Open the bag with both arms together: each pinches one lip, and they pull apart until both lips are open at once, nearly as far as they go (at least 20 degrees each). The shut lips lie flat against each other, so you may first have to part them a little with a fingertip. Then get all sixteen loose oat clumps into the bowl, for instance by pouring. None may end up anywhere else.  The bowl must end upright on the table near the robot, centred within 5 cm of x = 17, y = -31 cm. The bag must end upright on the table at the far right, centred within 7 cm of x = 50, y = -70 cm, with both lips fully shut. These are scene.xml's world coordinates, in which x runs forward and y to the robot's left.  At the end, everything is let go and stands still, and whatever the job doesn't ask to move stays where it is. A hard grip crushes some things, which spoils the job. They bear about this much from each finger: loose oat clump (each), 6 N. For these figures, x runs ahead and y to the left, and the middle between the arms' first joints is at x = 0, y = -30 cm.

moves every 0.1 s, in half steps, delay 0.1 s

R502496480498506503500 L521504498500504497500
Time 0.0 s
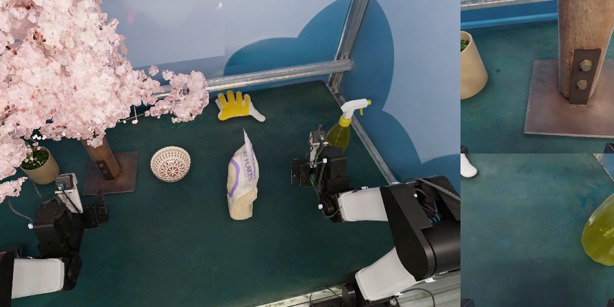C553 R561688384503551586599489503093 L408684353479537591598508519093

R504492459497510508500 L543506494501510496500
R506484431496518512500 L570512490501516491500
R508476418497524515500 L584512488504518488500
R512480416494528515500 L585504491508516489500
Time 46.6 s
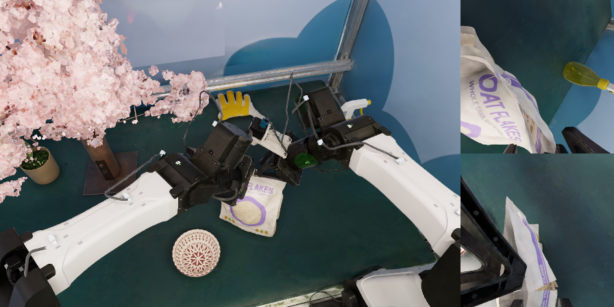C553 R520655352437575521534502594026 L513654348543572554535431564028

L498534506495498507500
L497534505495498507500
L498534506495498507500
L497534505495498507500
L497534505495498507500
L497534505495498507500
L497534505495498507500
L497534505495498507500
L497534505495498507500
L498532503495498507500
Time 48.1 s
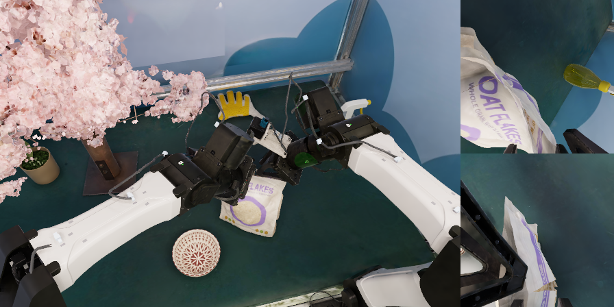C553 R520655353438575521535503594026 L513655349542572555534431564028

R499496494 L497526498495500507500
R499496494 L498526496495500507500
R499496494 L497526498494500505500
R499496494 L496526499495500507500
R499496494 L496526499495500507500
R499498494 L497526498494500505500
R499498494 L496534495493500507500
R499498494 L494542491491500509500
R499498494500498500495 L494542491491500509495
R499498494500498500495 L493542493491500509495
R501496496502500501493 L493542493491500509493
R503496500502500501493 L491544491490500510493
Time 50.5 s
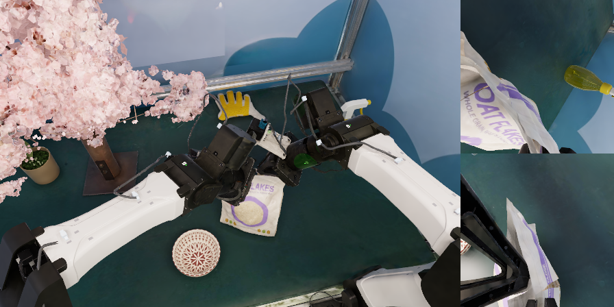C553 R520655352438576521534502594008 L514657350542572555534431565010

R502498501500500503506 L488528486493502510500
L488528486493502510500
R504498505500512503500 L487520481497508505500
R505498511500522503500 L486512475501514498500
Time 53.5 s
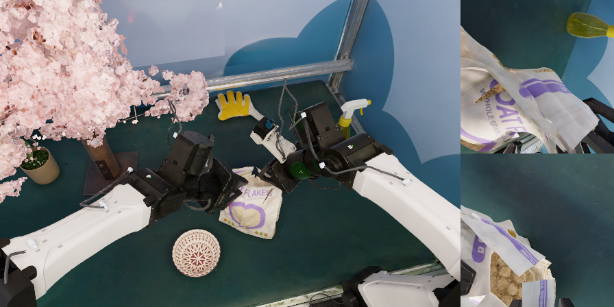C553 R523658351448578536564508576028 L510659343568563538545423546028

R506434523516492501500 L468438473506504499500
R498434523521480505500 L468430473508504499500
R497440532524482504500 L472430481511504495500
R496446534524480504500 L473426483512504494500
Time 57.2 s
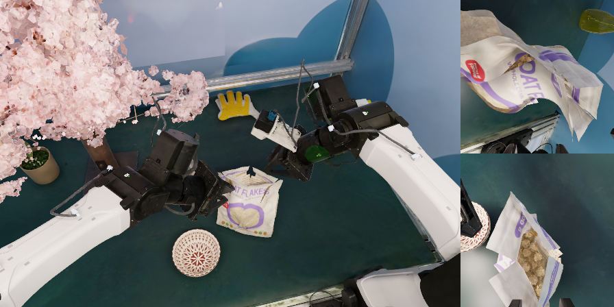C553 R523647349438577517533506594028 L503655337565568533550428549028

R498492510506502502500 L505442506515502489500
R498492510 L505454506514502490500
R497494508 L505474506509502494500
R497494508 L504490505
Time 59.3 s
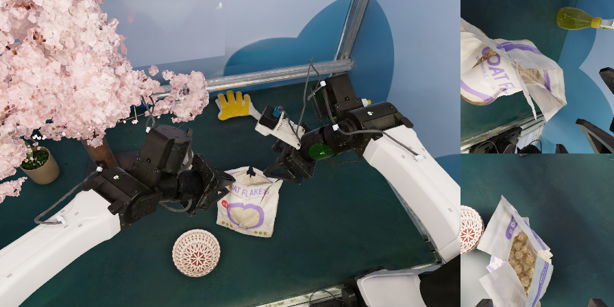C553 R526646351435573521534504594072 L503648336570561538546421541028

R526510467508476527516 L505540440510506507500
R510532468511476530500 L497534452514506508500
R501554467512478532500 L489532463520508509500
R502564465509482533500 L486536461520508509500
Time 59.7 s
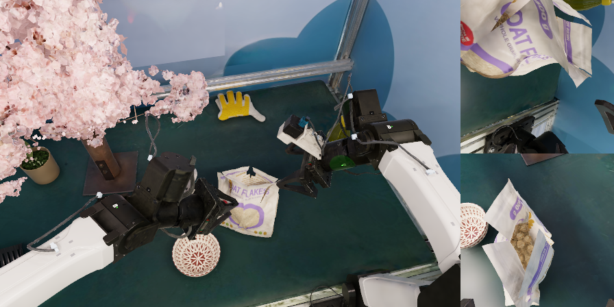C553 R532650348425564520529504596092 L504652326571560537550420534028

R500562476513486534500 L481536460524512512500
R495558482518486537500 L479532463528514512500
R497560483519486535500 L477532467527516514500
R495562487518484537500 L475534463531518515500
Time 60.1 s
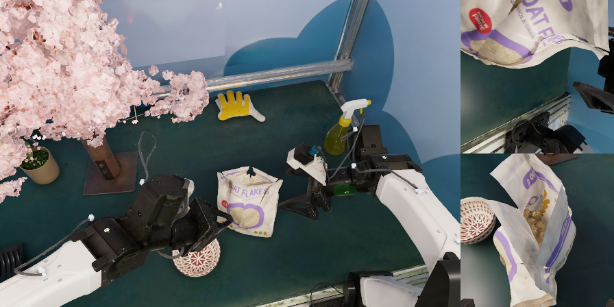C553 R534664343417552518525507596092 L501656319571559538555419521028

R490562490520482538500 L473536462533520516500
R489556492515484535500 L474536464529518515500
R480558491515484537500 L472536463532520517500
R472554495517482541500 L468538458536522518500
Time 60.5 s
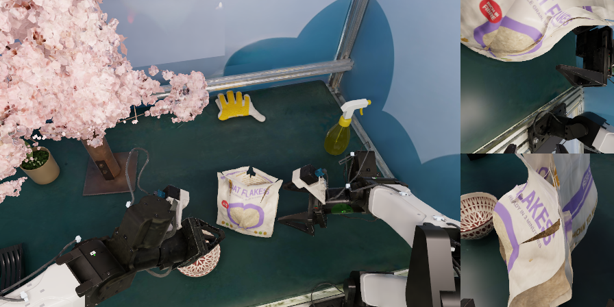C553 R533676342409538516520507598092 L497659313572557539561420504028

R458552497515482542500 L454544458540526520500
R447542502516484540500 L442542467541528521500
R444518507519486535500 L435538481544528521500
R445506513519488533500 L429538487543530523500
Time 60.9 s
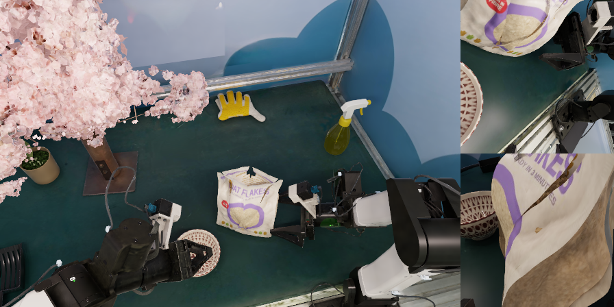C553 R528688340403523511513509599092 L490663307573554541565427481028

R458496507516490526500 L429540482540532523500
R468488500512492521500 L431542476539536525500
R479480495511494515500 L430548471536540525500
R489474495512496511500 L430554468533542526500
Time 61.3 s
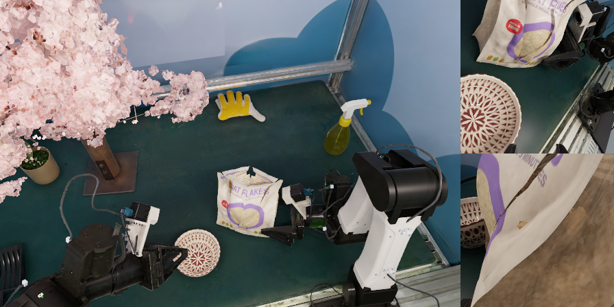C553 R523691342401514509510507599092 L477664308574549547567439458028

R495478494510496507500 L429552470529542525500
R496494488 L436548470524540522500
R497504483494496501500 L451542468517538517500
R498508482493496500500 L464536468512536514500
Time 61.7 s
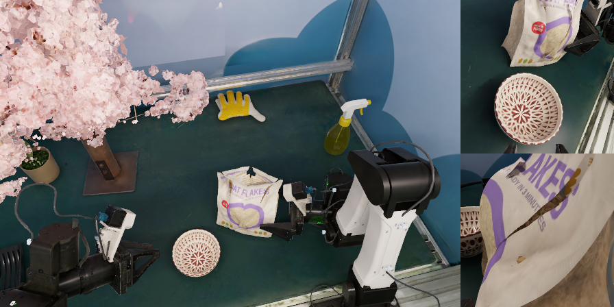C553 R523687344401509510510499600092 L462667309573548549568459440028

R498510482491496499500 L476528468509534509500
R498510482491496499500 L481522475504528505500
R497508483493496500500 L488512479503524502500
R499506484494496501500 L492506480504522501500
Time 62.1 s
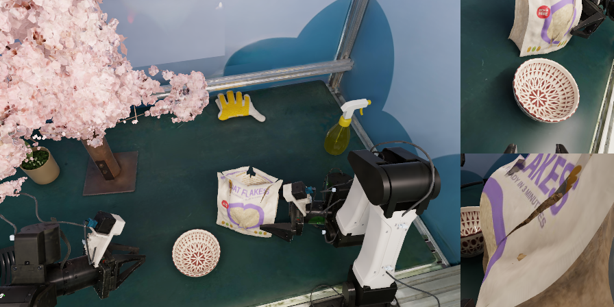C553 R523687344401510510510501600092 L457670309574550545565466432028

R499504484 L494506481503518500500
R499506484 L494506484500516497500
R498506486 L494506484498514496500
R498506486 L493506485498512496500
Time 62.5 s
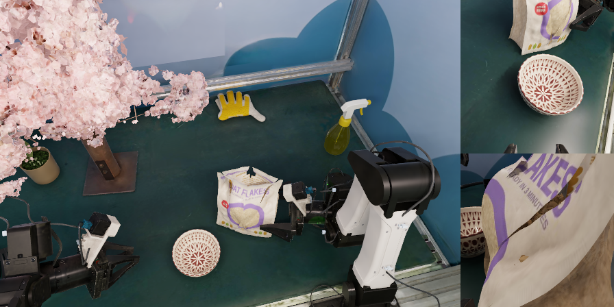C553 R523687344401509509509500600092 L454670309575550544562471427028

R498508486494498501500 L500504483498510496500
R498508486494498501500 L505504482495508494500
R499510484493498500500 L510502482495508494500
R499510484493498500500 L509502484493506493500
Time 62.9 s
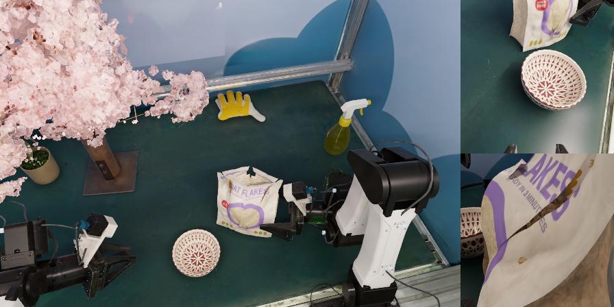C553 R523687344401509509509499600092 L452671309576550542560473425028

R499510484491498499500 L509502484490504493500
R497510483491498499500 L508502486490504493500
R497510483491496499500 L508502486489502492500
R499510484493498500500 L508504486489502492500
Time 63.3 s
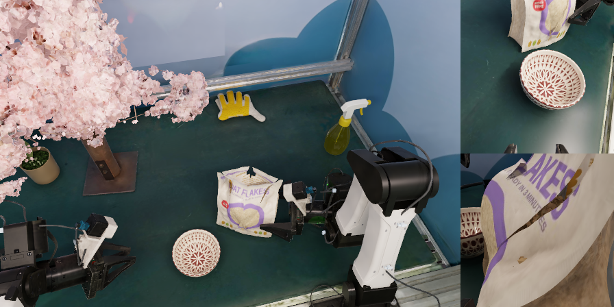C553 R523687344401509509509500600092 L452670309576550542559474424028

R499508484494498498500 L508504486489502492500
R499506484 L508504486489502492500
R499508484494496498500 L508504486489502492500
R499508484 L508504486489502492500
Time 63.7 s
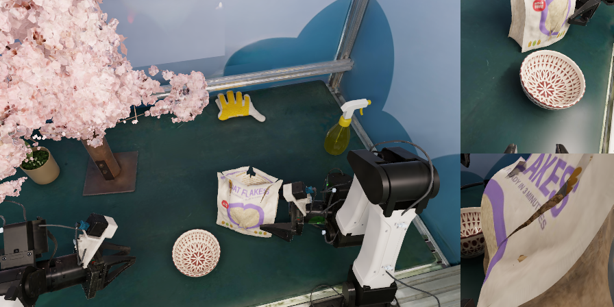C553 R523687344401509509509501600092 L452670309576550542559474424028

R498508486 L508504486489502492500
R498506486 L506504487490502493500
R499504487 L506504492493502495500
R498504489 L503502495
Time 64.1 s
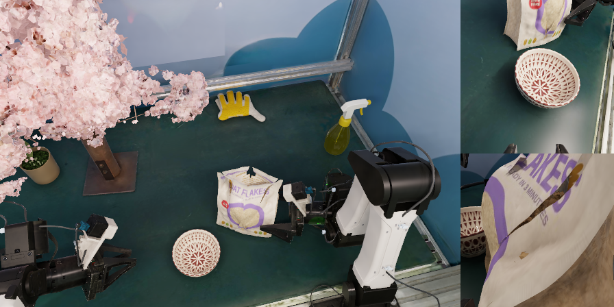C553 R523688343401510509509502600092 L453671307577550540558470424028

R498504489 L502502497
R498502489
R498502489
R498502489
R498502489
R498502489
R498502489
R498502489
R498502489499498502460
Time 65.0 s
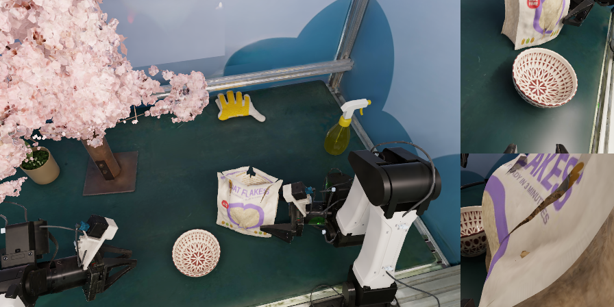C553 R523688343401510509509502600092 L453671307578549539558469424028

R498502489499498502460
R499502492499500502460
R500504497498500499460
R500504497498500499460
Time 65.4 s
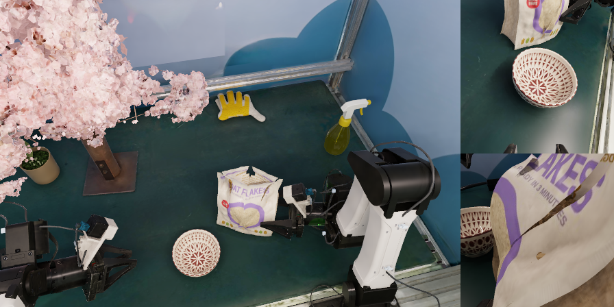C553 R522688342401509508508502600066 L453671307578549539558469424028

R500504497497500500460
R500482500504498501490
R499460504512496504490
R487426505524500504490
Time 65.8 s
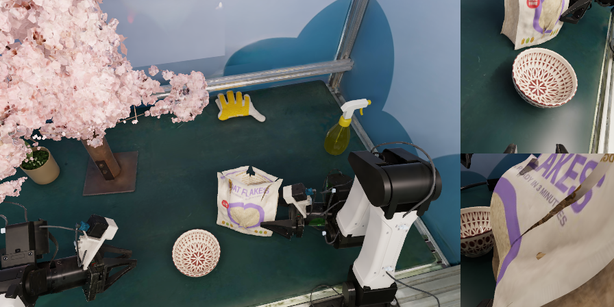C553 R523687342401510508508502600066 L453671307578549539557469424028

R473398511537504506490
R458386512542514510490
R451384514544524511490
R454396517545532512490
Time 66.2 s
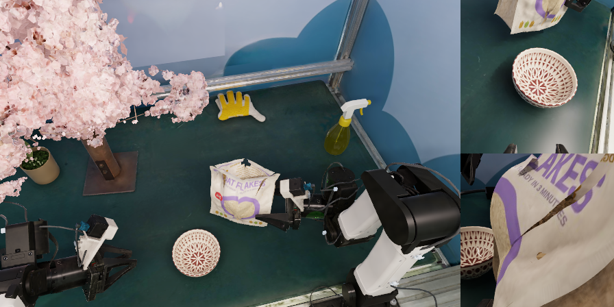C553 R518674342401507509508488599066 L453671307578549539557469424028

R461398524548540512490
R471404528551542511490
R476410527551544511490
R483416527554546511490
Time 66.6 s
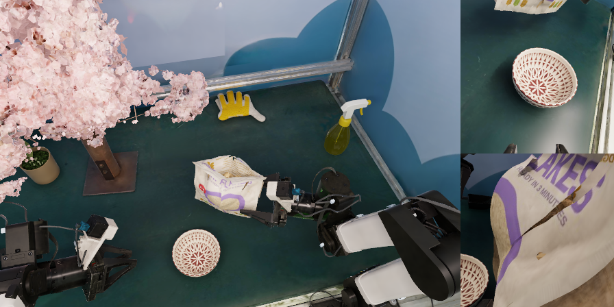C553 R509663340402502519518470594066 L453671307578549539557469424028

R487418525555546509490
R494418523555546509490
R501414520555546509490
R505414518555548509490
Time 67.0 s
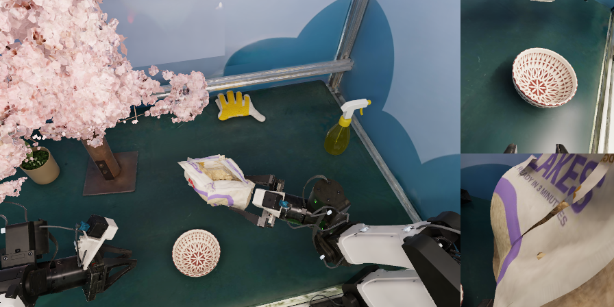C553 R505658339405499532528453583066 L453671307578549539557469424028

R509416516555548509490
R510416514553548508490
R514416515550548508490
R519416515550550508490
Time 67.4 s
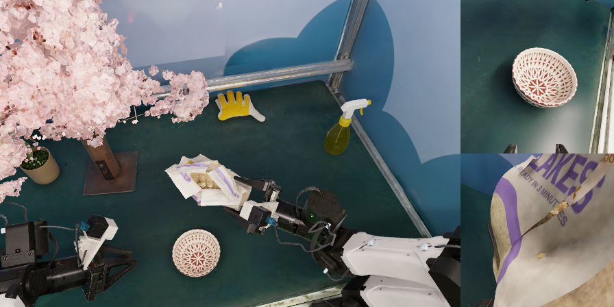C553 R502655337410498543535436569066 L453671307578549539557469424028

R521416515549550507490
R524418514546550508490
R527418514544548506490
R528420512544548506490
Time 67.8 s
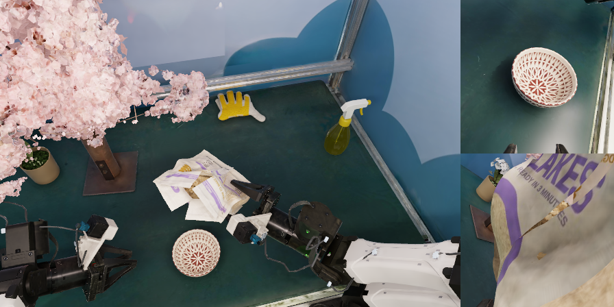C553 R501655335416499554535422552066 L453671307578549539557468424028

R531422512541548507490
R533424508538548505490
R536428508537548504490
R540432506533546501490
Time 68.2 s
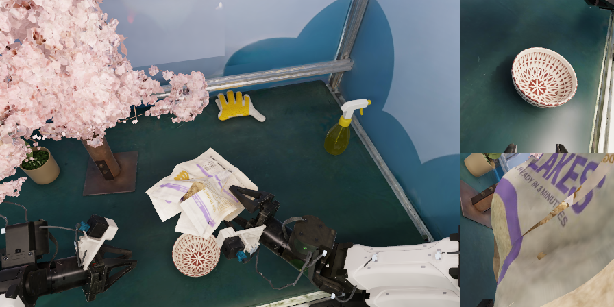C553 R501655332424500564529411534066 L453671307578549539557468425028

R543436505532546500490
R545442502529546496490
R546446500528546495490
R547452499526546491490
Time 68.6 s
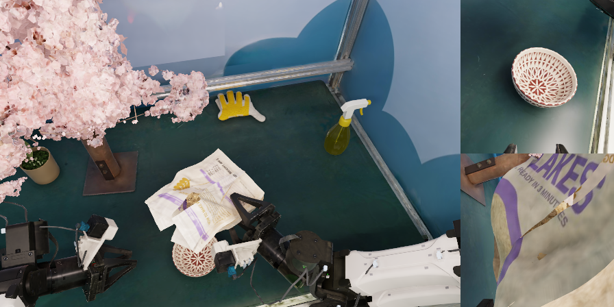C553 R503656329432501573517403517066 L453671307578549539557468425028

R552458499524544490490
R556462497521544488490
R558470494519544484490
R550466501512536496490
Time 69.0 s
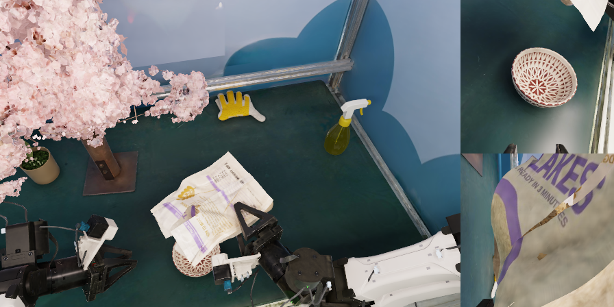C553 R507656325442502581500400502066 L453671307578549539557468425028

R549468503509536497490
R547472503508534499490
R542474495508530496490
R534474500505524503490
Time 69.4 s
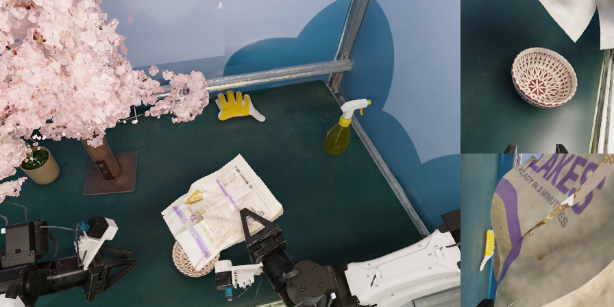C553 R511656323450502587486401494066 L453671307578549539557468425028

R532476503504524505490
R530476502503522507490
R528478498504520505490
R528480495504520505490
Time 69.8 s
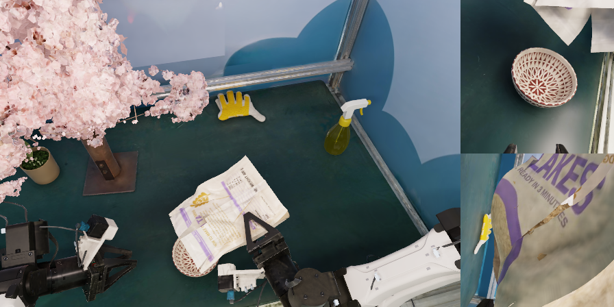C553 R513656322456501590477403490066 L453671307578549539557468425028

R528482495502520504490
R524478500500518510490
R523474506496514517490
R519478508493512520490
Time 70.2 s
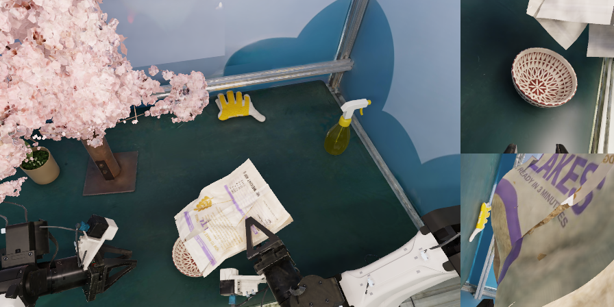C553 R515657320460500591469406486066 L453671307578549539557468425028

R515480506493510520490
R511482505495508518490
R509484504495506518490
R508484503495506518490
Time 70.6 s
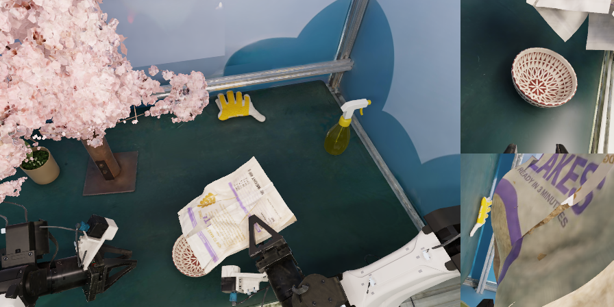C553 R516656321462500592470406487066 L453671307578549539557468425028

R508484503495506518490
R508484503495506518490
R508484503495506518490
R506484502495506518490
R506484502495506518490
R506486502496504517490
R504486501496504517490
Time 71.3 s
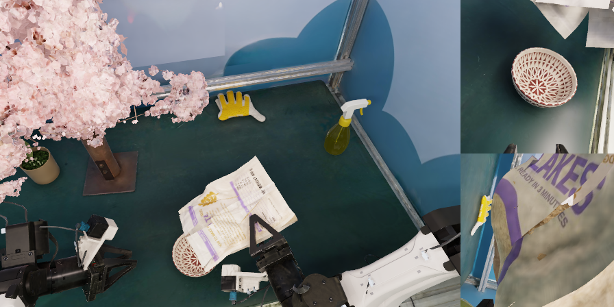C553 R517656321463500593471405488066 L453671307578549539557468425028

R503486502497502515490
R503488502495502514490
R504488501495502514490
R504488501495502514490
